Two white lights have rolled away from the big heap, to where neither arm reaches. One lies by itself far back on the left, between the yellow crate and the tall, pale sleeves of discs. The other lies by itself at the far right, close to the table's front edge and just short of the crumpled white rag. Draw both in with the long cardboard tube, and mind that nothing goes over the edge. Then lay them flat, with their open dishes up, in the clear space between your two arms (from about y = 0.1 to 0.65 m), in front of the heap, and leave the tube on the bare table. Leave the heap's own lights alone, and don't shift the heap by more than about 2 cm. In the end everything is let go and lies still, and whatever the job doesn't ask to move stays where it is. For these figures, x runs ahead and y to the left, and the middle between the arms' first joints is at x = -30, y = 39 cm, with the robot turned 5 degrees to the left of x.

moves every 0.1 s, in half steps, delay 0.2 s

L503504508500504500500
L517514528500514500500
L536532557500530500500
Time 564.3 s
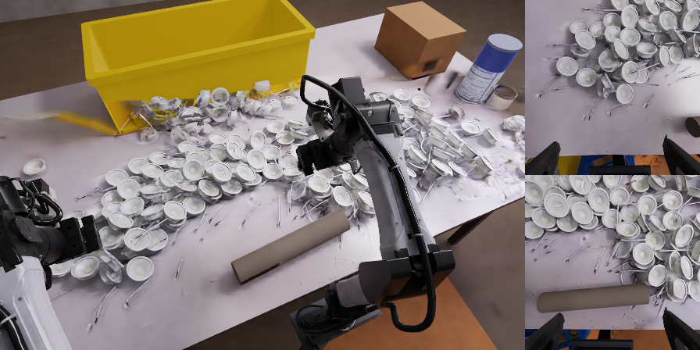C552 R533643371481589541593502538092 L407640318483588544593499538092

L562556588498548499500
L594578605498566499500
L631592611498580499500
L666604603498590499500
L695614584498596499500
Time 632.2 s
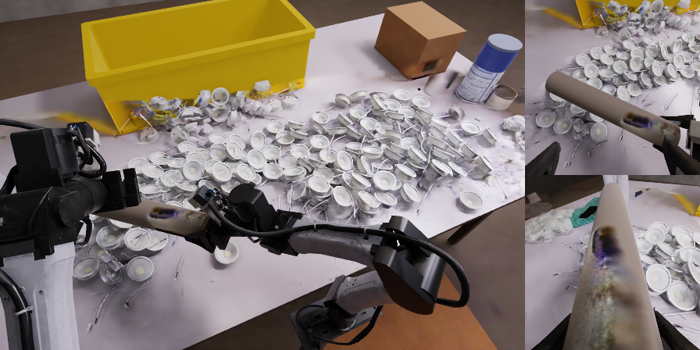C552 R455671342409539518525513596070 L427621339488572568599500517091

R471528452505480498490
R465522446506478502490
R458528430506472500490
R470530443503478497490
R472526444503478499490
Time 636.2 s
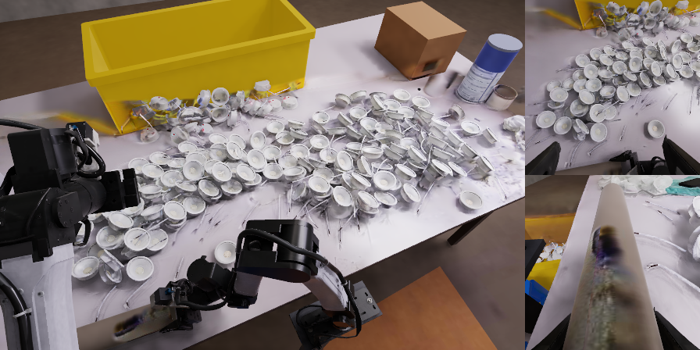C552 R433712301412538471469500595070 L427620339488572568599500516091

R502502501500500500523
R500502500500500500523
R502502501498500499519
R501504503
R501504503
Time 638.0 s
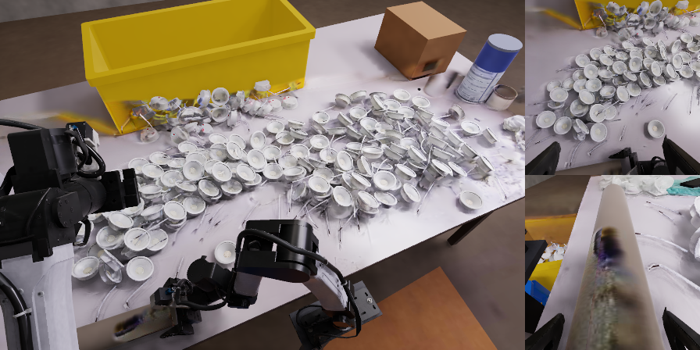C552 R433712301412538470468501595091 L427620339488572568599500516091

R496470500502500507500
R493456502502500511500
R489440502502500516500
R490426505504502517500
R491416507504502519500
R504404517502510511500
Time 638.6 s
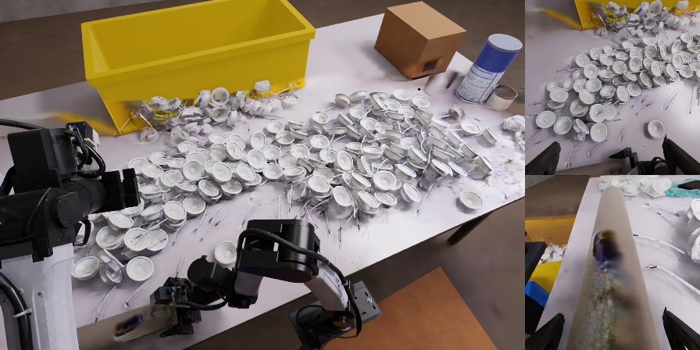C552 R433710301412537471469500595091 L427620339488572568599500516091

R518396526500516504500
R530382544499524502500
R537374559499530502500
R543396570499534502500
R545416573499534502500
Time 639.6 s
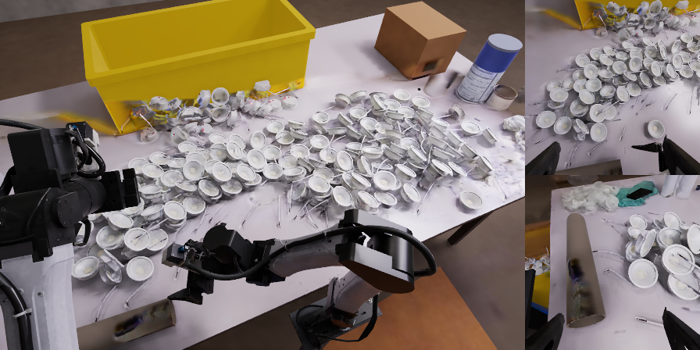C552 R446684317410543495496503600091 L427620339488572568599500516091

R538462558501524503500
R540466556502522501500
R545468560501524498500
R552460572502528501500
R537456555504522506500
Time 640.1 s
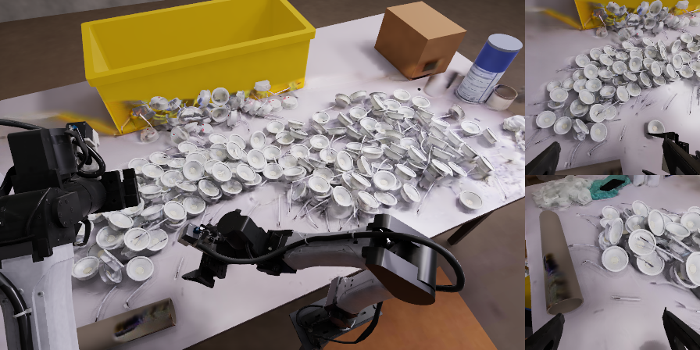C552 R455683329413549510513504599091 L427620339488572568599500516091

R537454555505522504500
R543458560502524501500
R549450573504528501500
R531440559508522507500
R531434557510522508500
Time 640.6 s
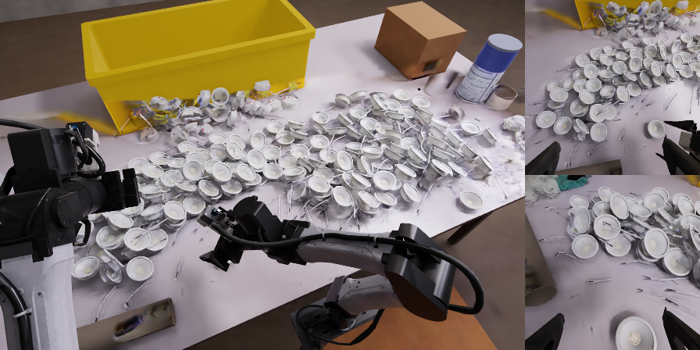C552 R467683341420555523531505595091 L427620339488572568599500516091

R539440560507524505500
R550438571507530505500
R534438556508522507500
R537440553508522507500
R547442555507524505500
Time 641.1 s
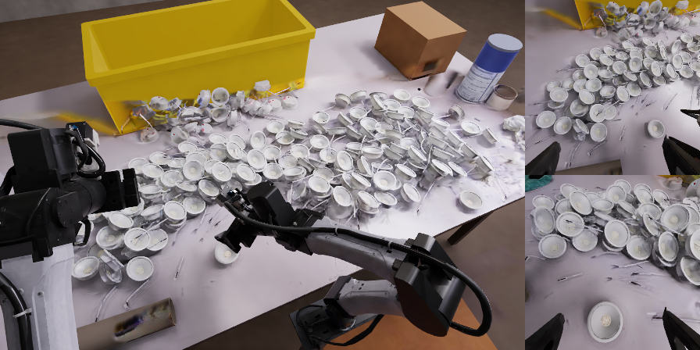C552 R477680352428559536548504588091 L427620339488572568599500516091

R559442564507530505500
R539440549510522506500
R542442546509522505500
R552446548507524503500
R566444556507530503500
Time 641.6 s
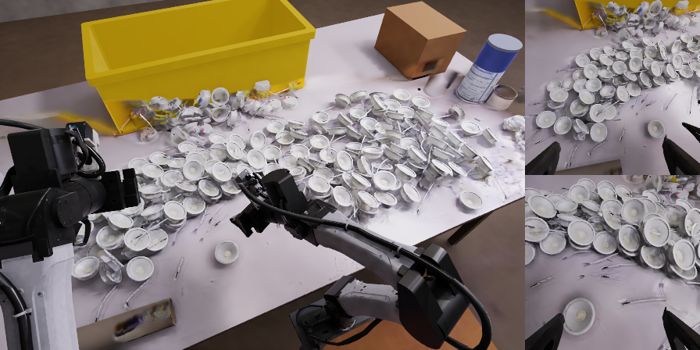C552 R487678362437562547562504578091 L427620339488572568599500516091

R544444543510520506500
R546446541509522505500
R557450541507524503500
R571448549507528503500
R549448538509520504500
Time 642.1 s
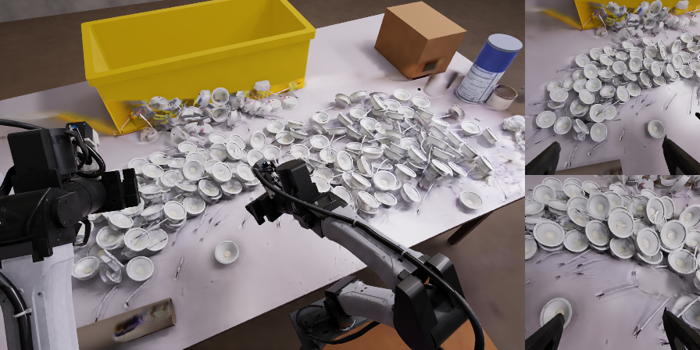C552 R499677369448565555575504566091 L427620339488572568599500516091

R551450535509520504500
R560452534509522504500
R575454540508528501500
R552452531510520502500
R553452529510520502500
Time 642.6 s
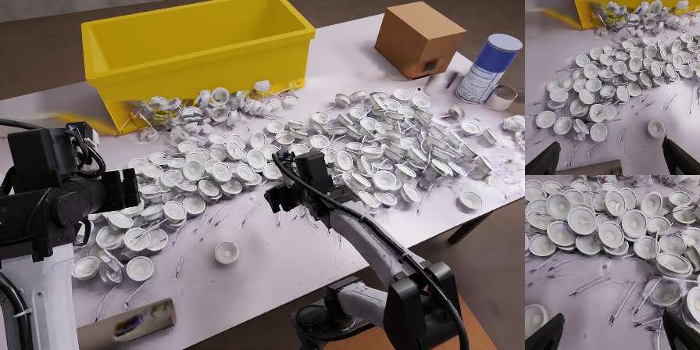C552 R513677376461568562586504551091 L427620339488572568599500516091

R565456532508522501500
R581458536506528500500
R557460531506520500500
R555464530504518500500
R565468532505522498500
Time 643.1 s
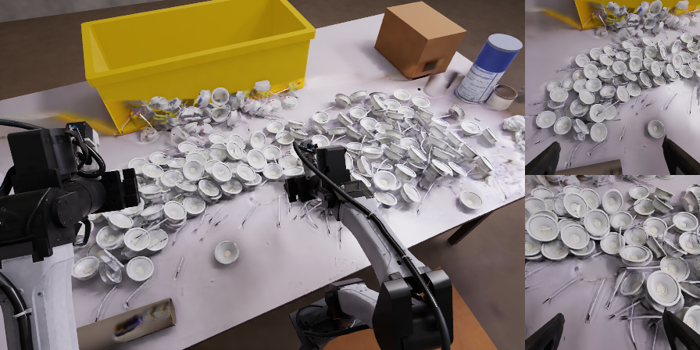C552 R528675381473569567594504534091 L427620339488572568599500516091

R579466535505526498500
R558466527505518498500
R561468526505518498500
R571470527505522498500
R583470530503526497500
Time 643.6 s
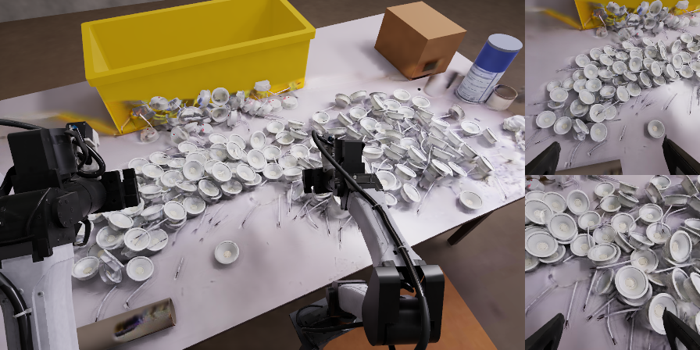C552 R541675385485572568598504518091 L427620339488572568599500516091

R563470525504520495500
R566470523504518495500
R576472521503522497500
R588474523503526497500
R566472519504518495500
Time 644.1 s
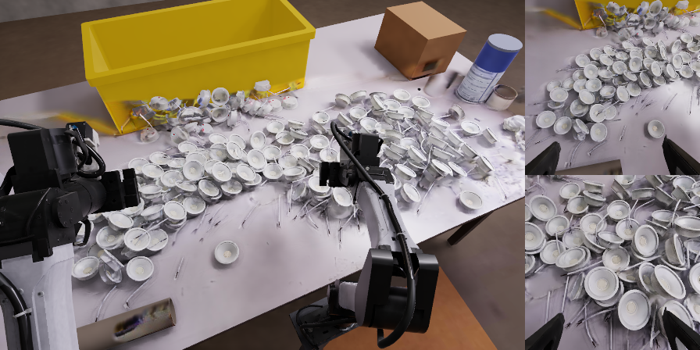C552 R555675389497574567600504501091 L427620339488572568599500516091

R568472518504518495500
R577472517503520497500
R590476516503524497500
R568476513503518497500
R568476512504516495500
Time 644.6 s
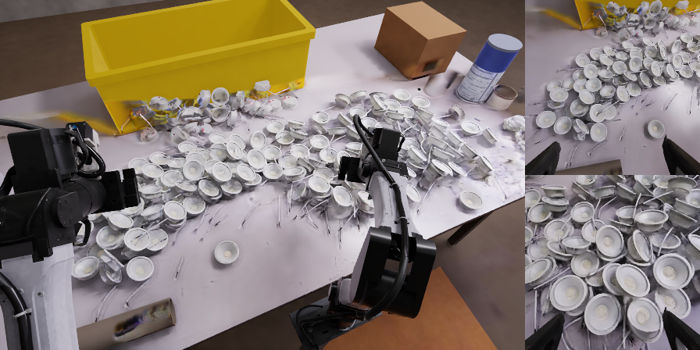C552 R571676391508576564599503484091 L427620339488572568599500516091

R577476511504518495500
R591478509503522497500
R571476510503516497500
R570476508504516495500
R578478504504518495500
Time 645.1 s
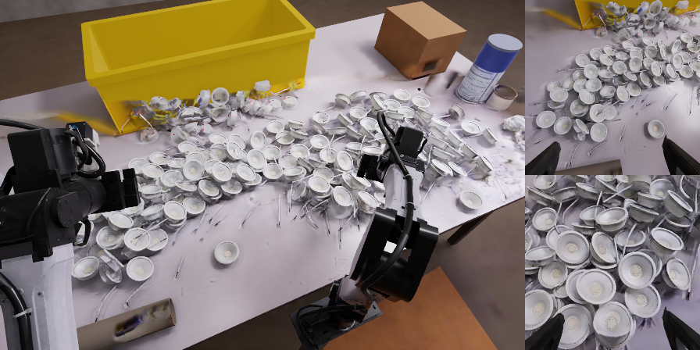C552 R586678391517579560595503469091 L427620339488572568599500516091

R592482501501520496500
R574480503503516497500
R574480503503514497500
R577480500503516497500
R591484497501520496500
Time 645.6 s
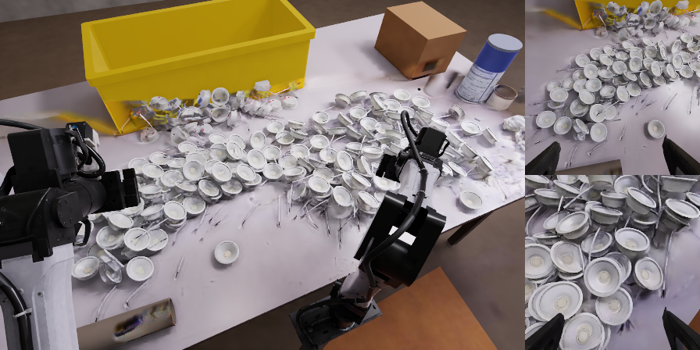C552 R601680390524580555590503457092 L427620339488572568599500516091

R571484500501514496500
R573482500501514496500
R580482499501516496500
R594484496501520496500
R575484495501516496500
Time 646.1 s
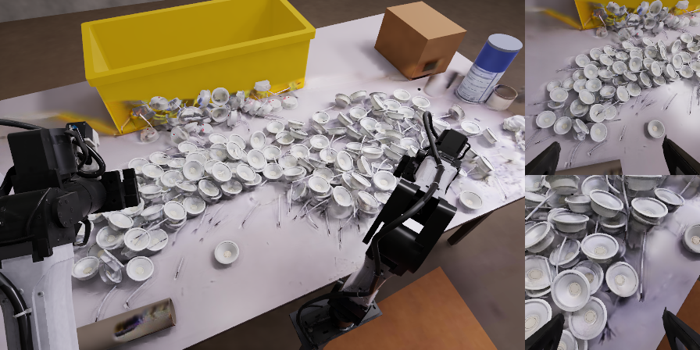C552 R615682388529582550584503446092 L427620339488572568599500516091

R574484497501516496500
R581484497501518496500
R595486494501522496500
R576486493501518496500
R578486494501518496500
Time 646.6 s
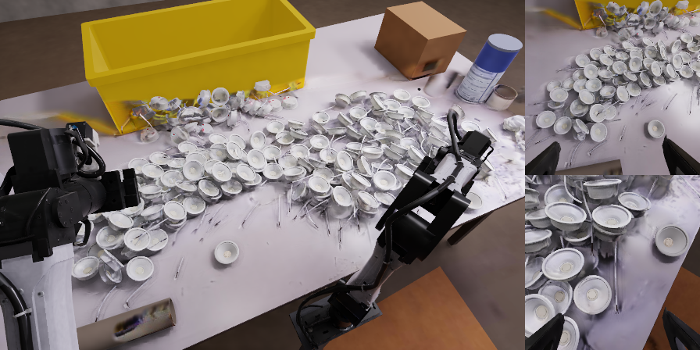C552 R630684386534583544577502436092 L427620339488572568599500516091

R583486496501518496500
R597488493501522496500
R576490493501518496500
R574496497501516496500
R577502500500516496500
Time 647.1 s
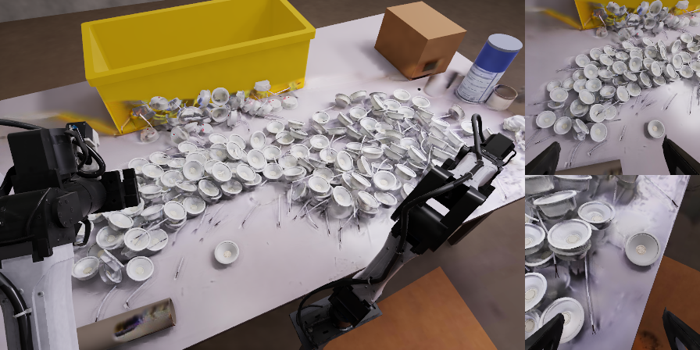C552 R645687384538585537568502427092 L427620339488572568599500516091

R585510501500518496500
R574524503499514497500
R559526508501510496500
R547522512502506494500
R536504512505504493500
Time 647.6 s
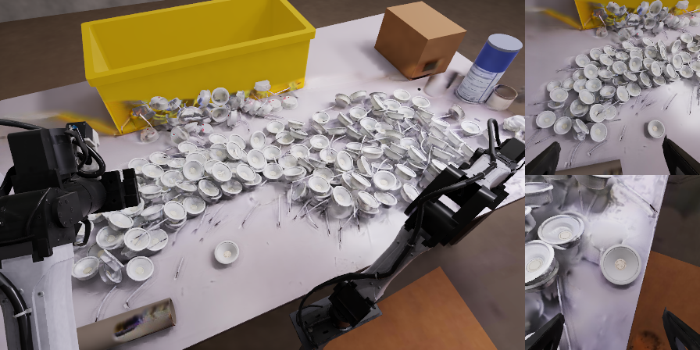C552 R658694384540586531561500420092 L427620339488572568599500516091

R534498513505502493500
R534494513505502491500
R534496513505502491500
R528498511505502493500
R529496509505502493500
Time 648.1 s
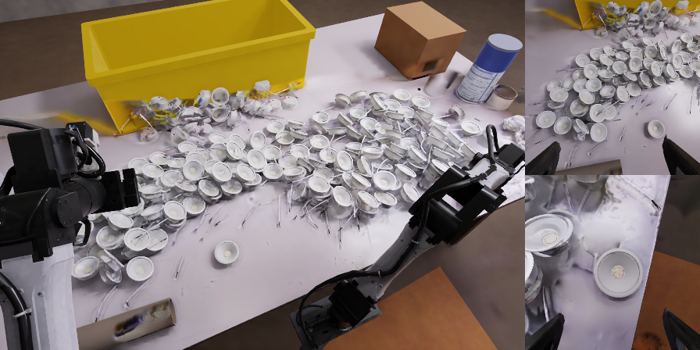C552 R661700385540586530560500420092 L427620339488572568599500516091

R528492511505502493500
R528492511505502493500
R528492511505502493500
R526488510505502491500
R525484508505502491500
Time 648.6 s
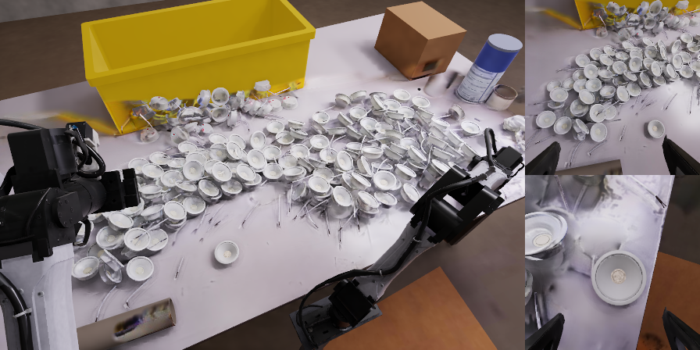C552 R663704386540587530559500420092 L427620339488572568599500516091

R521480506505500493500
R518482503504500495500
R519482505504500495500
R519482505504500495500
R513484505
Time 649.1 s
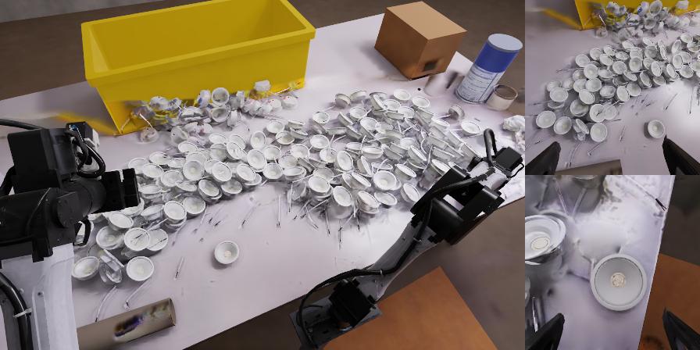C552 R664704387541586531559500419092 L427620339488572568599500516091

R507492503
R504496501
hold
hold
hold
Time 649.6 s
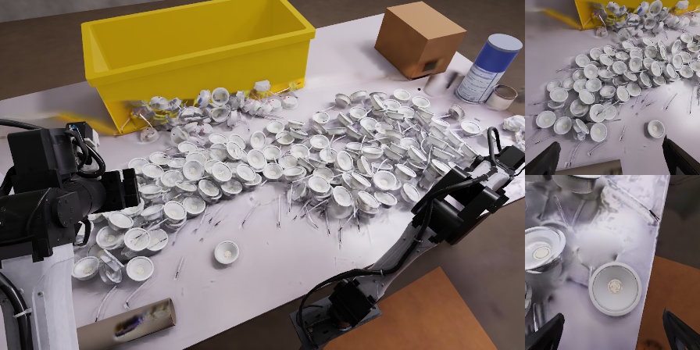C552 R666702387543585531559500419092 L427620339488572568599500516091

hold
R510524506
R521544512
R526560516
R524564516
R520544514
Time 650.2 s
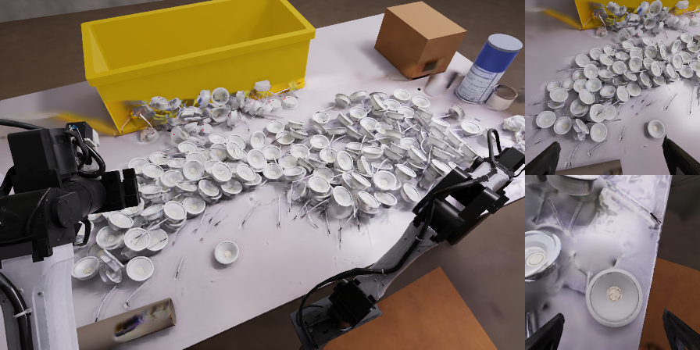C552 R668706388543585531558500419092 L427620339488572568599500516091

R517526511501500498500
R515512510
R513510510
R510506506
R505504504
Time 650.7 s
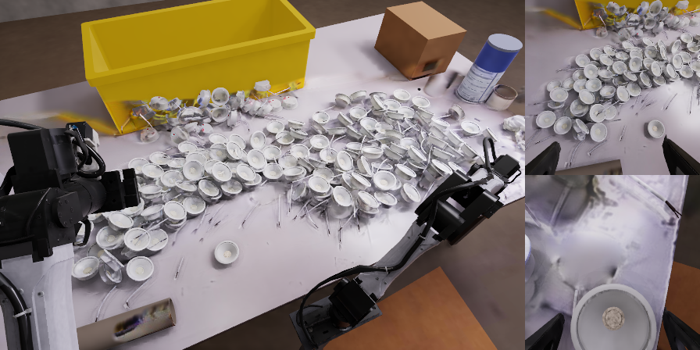C552 R672715390542585531558500419092 L427620339488572568599500516091

R504500501501500498460
R502498501501500498460
R502498501501500498460
R502498501501500498460
R500500500501500498460
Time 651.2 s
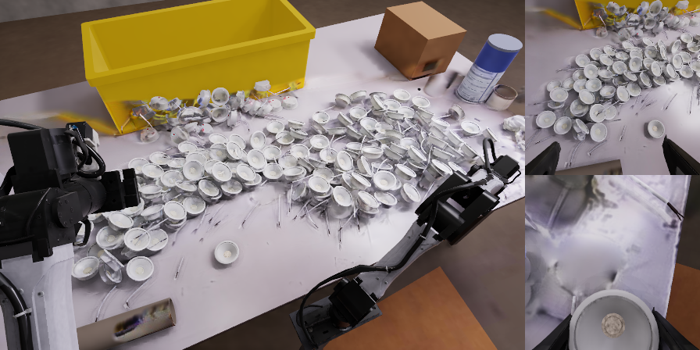C552 R672716391543585531558500419069 L427620339488572568599500516091

R500500500500500500460
R487474490
R475448482
R464422475
R463392473
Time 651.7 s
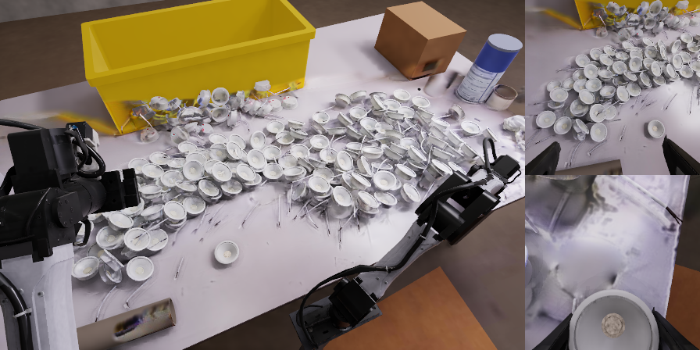C552 R672716391543585531558500419069 L427620339488572568599500517091

R468372477505500493490
R468368477505500491490
R464378475505500493490
R461388472
R471418480
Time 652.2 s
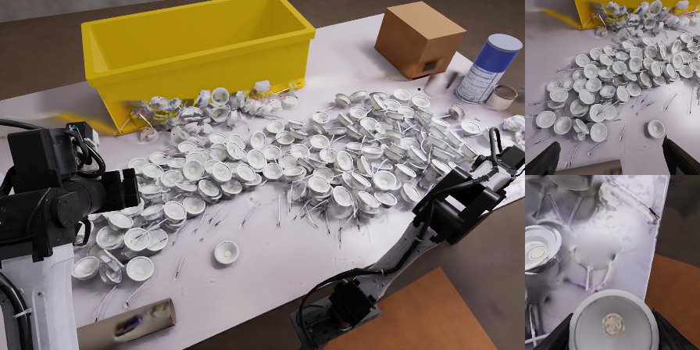C552 R666701386542586530558500419069 L427620339488572568599500517091

R484444487
R488468491
R488476491
R488476491
R488476491
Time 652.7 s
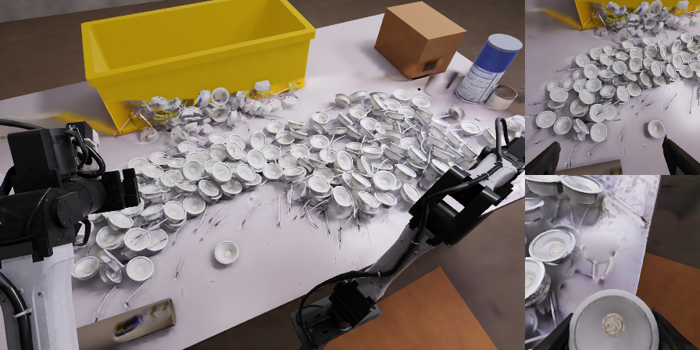C552 R663692384543585531559500419069 L427620339488572568599500517091

R491476495
R497476497
R498488499
hold
R498504499
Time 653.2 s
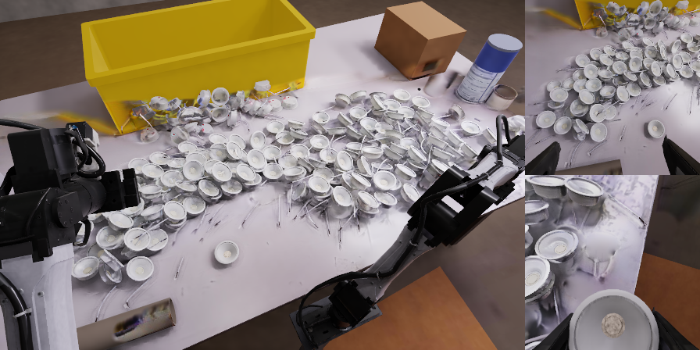C552 R662689384544584532559500419069 L427620339488572568599500517091

R498504499
hold
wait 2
R471498491498494499490
R444494483498488499490
R426482482501482498490
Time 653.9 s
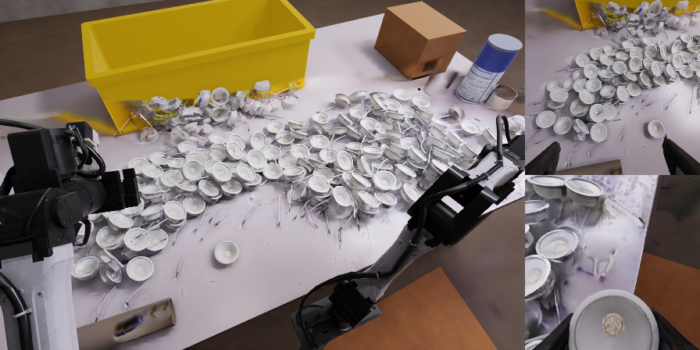C552 R661689383543585531559500419069 L427620339488572568599500517091

R450472496504484495490
R445474502506480496490
R433486502503476497490
R413492498502472501490
R436488510503476499490
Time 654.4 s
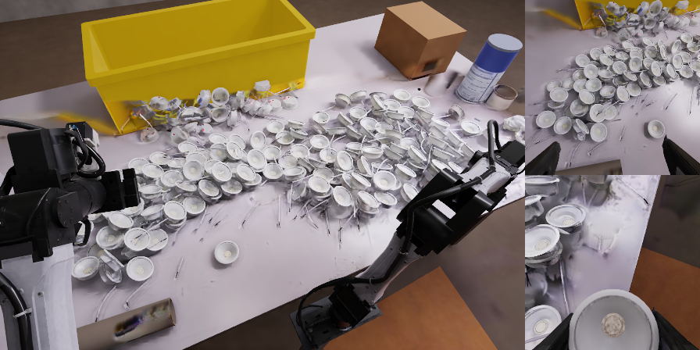C552 R650687376541585533564499423069 L427620339488572568599500517091

R437486514505474498490
R427494510505472498490
R410498506503470499490
R433494513503474497490
R435494513505474498490
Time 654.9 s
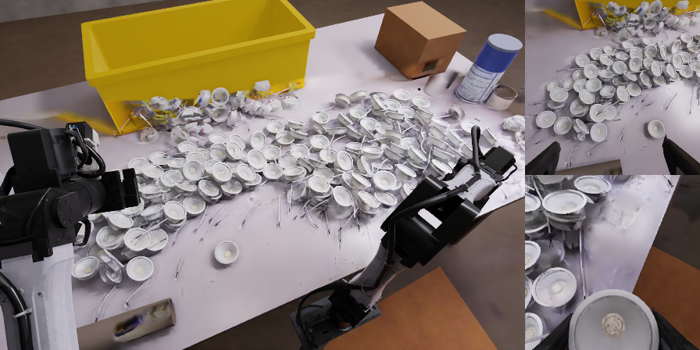C552 R635686372536586537573499432069 L427620339488572568599500517091

R427500510504472500490
R410504506502468501490
R433498513504474500490
R432500510504474500490
R422504506502472501490
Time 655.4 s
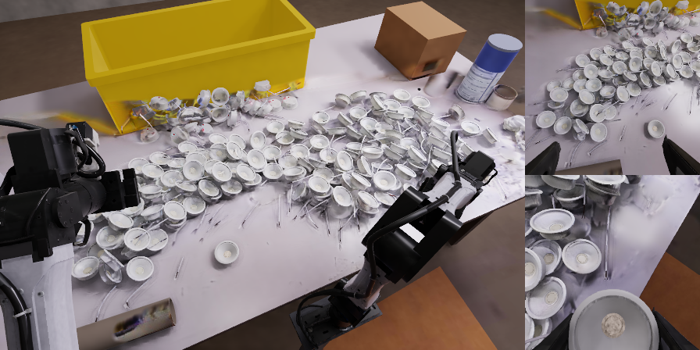C552 R621685371531585543582499443069 L427620339488572568599500517091

R408506505501468503490
R432500510502474501490
R431504507501474503490
R421508504501472503490
R404508499500468504490
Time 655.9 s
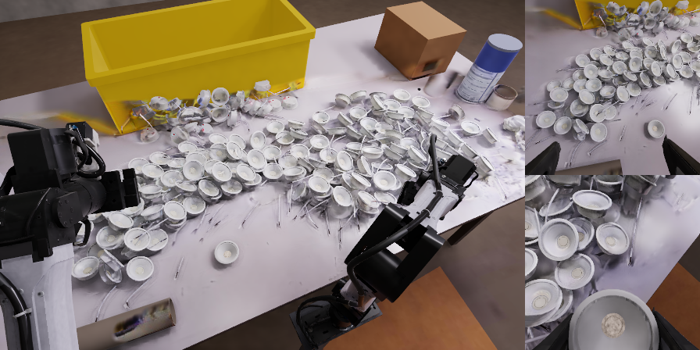C552 R607685369525585547589499455069 L427620339488572568599500517091

R428504502501474503490
R430504503501474503490
R422510502501472503490
R405510497500468504490
R428506502500476504490
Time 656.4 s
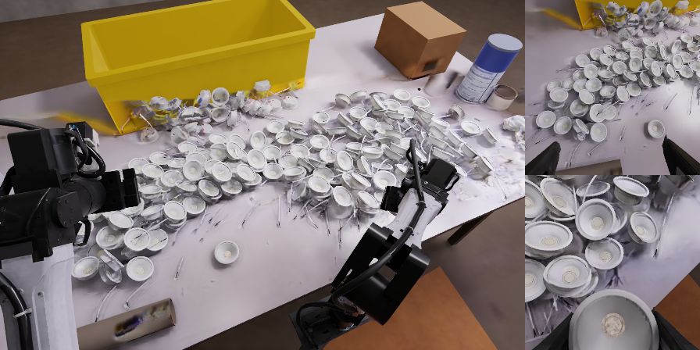C552 R593685367518585550595498469069 L427620339488572568599500517091

R429506500500476504490
R421508499499474504490
R406508494499470504490
R432506499500478504490
R432508497499480504490
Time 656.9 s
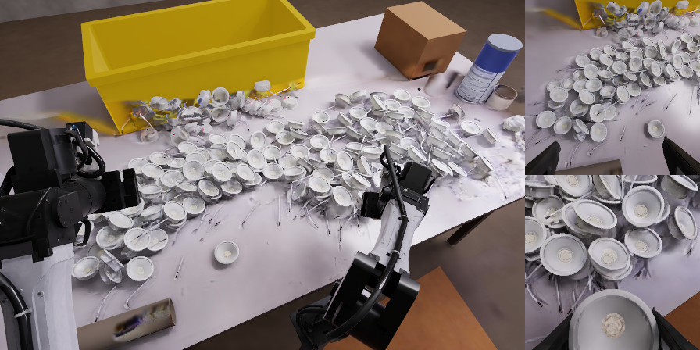C552 R578685365509584553599499485069 L427620339488572568599500517091

R423510494496478505490
R409510491496476505490
R438508495499484504490
R438510493497486503490
R431510490495484502490
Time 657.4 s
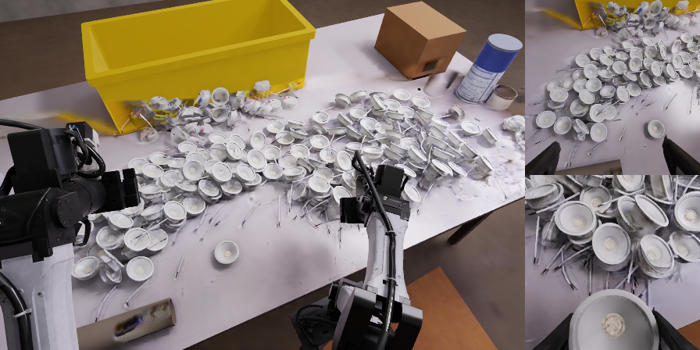C552 R562685363499584555600499503069 L427620339488572568599500517091

R415510486495480502490
R441508492497488503490
R442514490495490502490
R433518489495488502490
R417518487495484502490
